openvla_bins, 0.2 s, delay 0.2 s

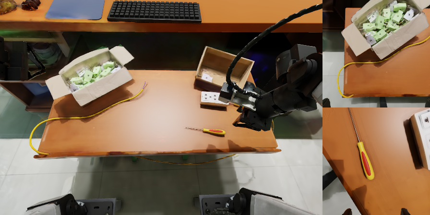R 235 29 486, -25 33 91, 44 -80 40, 48. L -286 -76 314, -3 -3 100, 100 -1 3, 93. Camera 572, 2 -47 -88

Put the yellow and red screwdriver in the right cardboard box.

127 132 134 128 125 120 132 128 128 128 128 128 128 255
